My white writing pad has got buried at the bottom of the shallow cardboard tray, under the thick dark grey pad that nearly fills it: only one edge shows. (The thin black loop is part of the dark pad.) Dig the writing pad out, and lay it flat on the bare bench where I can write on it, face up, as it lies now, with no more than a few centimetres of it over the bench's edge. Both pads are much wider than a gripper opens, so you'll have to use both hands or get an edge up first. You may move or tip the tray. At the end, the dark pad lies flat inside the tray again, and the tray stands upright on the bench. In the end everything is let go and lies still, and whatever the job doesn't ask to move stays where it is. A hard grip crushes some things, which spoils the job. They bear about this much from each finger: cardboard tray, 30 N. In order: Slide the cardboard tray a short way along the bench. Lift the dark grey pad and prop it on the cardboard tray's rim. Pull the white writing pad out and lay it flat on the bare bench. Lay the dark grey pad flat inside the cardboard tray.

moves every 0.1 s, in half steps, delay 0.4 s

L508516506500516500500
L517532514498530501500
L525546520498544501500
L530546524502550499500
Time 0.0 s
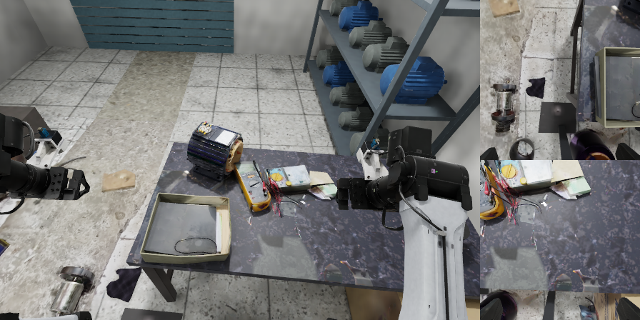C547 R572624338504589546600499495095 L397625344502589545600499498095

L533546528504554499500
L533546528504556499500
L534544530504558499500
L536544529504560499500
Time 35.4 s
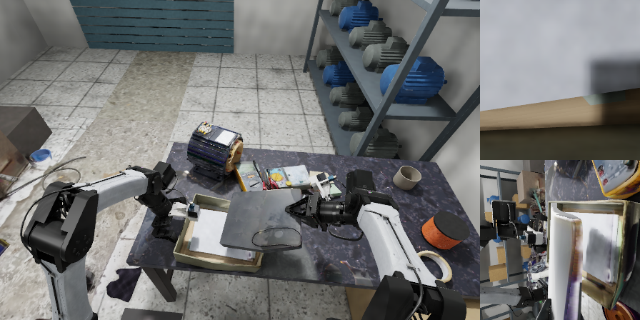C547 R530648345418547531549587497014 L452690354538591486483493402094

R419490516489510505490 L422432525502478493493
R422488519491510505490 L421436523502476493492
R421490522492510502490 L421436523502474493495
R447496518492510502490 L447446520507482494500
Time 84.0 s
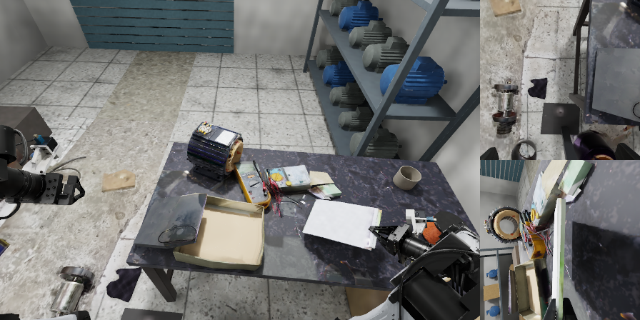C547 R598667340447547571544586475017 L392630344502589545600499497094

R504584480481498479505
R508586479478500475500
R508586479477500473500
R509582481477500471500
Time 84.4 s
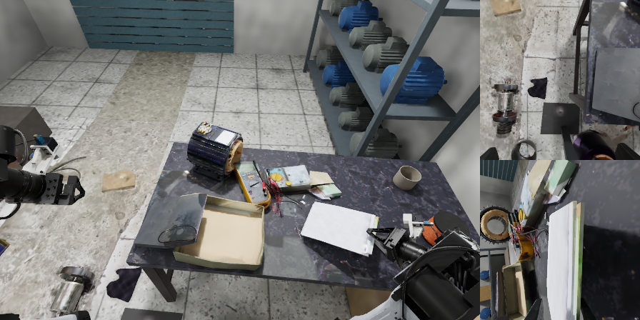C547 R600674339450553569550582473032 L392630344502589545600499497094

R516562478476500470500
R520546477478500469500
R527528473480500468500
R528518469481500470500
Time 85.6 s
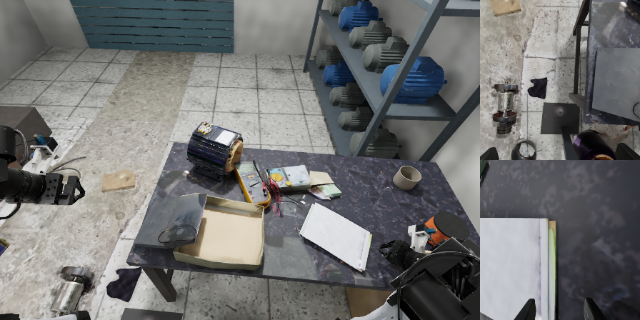C547 R616684331481579558574551456042 L392630344502589545600499497094

R472496496503496510500
R474496497502496508500
R479496498502496506500
R482498497
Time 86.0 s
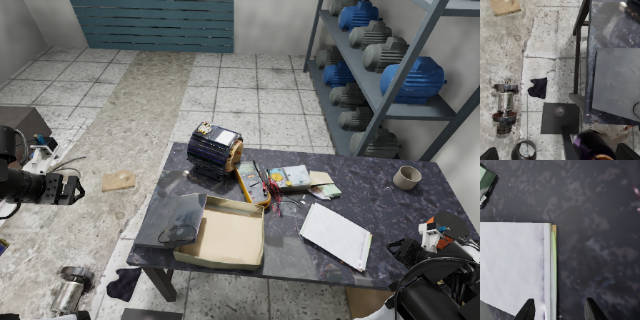C547 R616681330481579559574551456042 L392630344502589545600499497094

R487500498
R491502498
hold
hold
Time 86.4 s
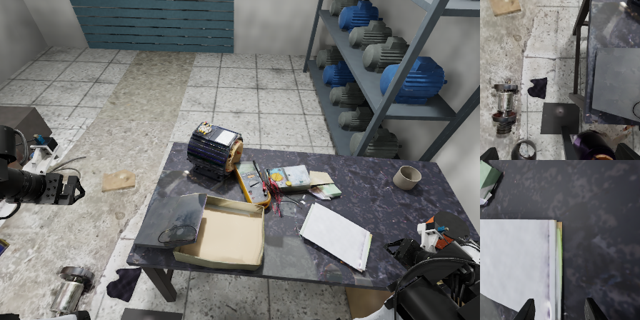C547 R615680330478578559574553458042 L392630344502589545600499497094

hold
hold
R473466514505492509500
R444432529510484518500
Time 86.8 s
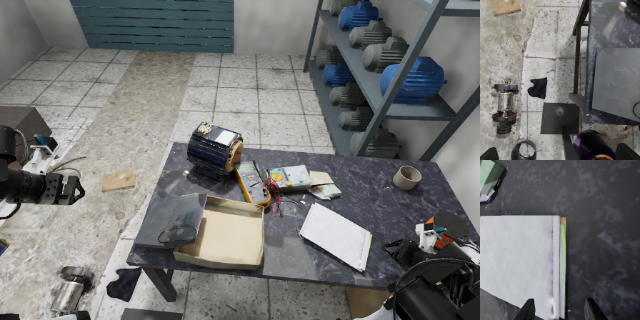C547 R613680330477577559574553458042 L392630344502589545600499497094

R422420534511482522506
R417422535510482520506
R416440525506484521500
R413460518502488520500
R413472516501492516500
R408478513498494515500
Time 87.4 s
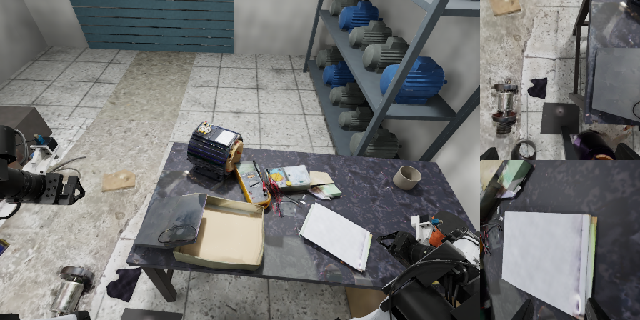C547 R604671334467573560573560467048 L392630344502589545600499497094

R436488509498498513500
R440494510498500513500
R434498511496500514500
R414496513495496512500
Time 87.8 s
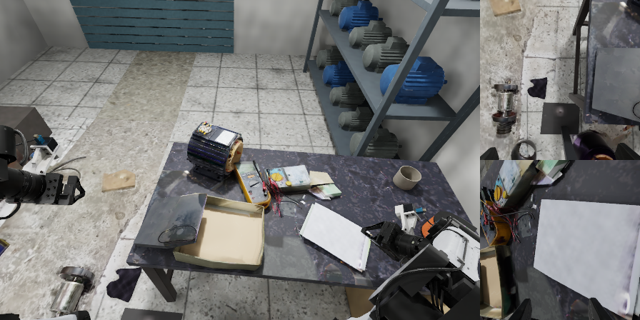C547 R590665336458569558571565474048 L392630344502589545600499497094

R440492516498498509500
R446490516500500508500
R441494518498500509500
R422496519498498509500
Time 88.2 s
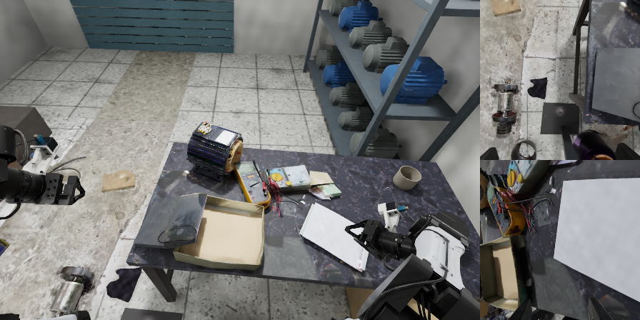C547 R578665336451568555568569475048 L392630344502589545600499497094

R443494517500500508500
R449492519500502508506
R444494523500502508506
R424494525498498509500
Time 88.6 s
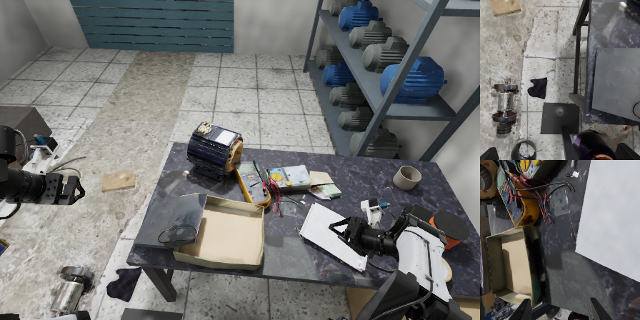C547 R566664337447567552567571478048 L392630344502589545600499497094

R446492522500500506500
R451492525500504506500
R445494527500504506500
R426494524500500506500
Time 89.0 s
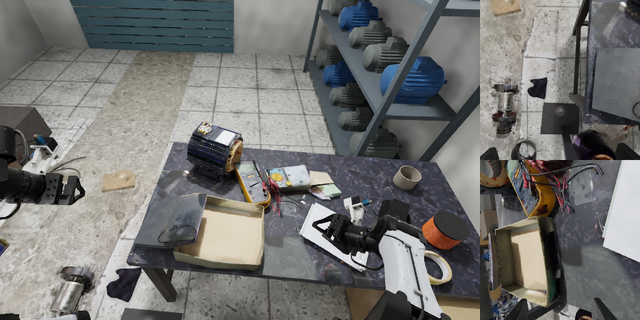C547 R554663338442565549565574480053 L392630344502589545600499497094

R451494525
R455494532502506501500
R450494534502506501500
R429494534503502503500
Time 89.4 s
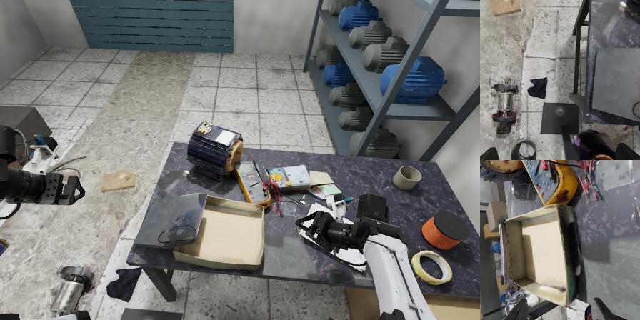C547 R542662338436562545561577482053 L392630344502589545600499497094

R453492533502506501500
R455492538505508503500
R447494541505508503500
R427498541506504505500
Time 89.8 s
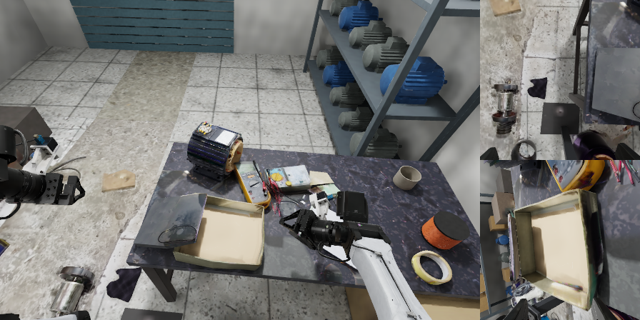C547 R531661339432560541560579484053 L392630344502589545600499497094

R449500538505506503500
R451504544503508503505
R443504548506508505505
R436504544506506505500
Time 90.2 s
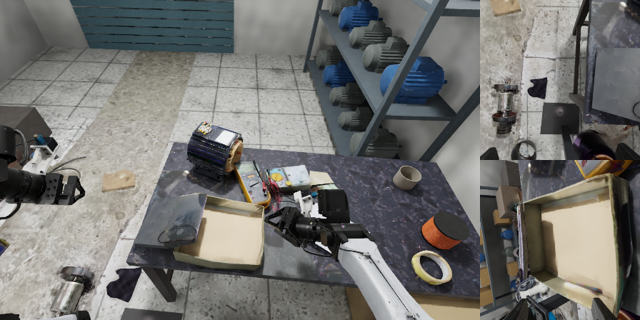C547 R518660340428558538558581486053 L392630344502589545600499497094

R428502546506504507500
R428500553509506508500
R430500552509506508500
R425494556511506509500
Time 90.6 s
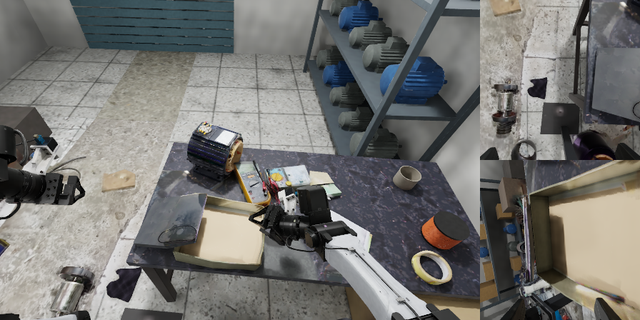C547 R510662341426557535556581485058 L392630344502589545600499497094

R426484560514506512500
R426480560514504512500
R448476555516506510500
R453476552516508510500
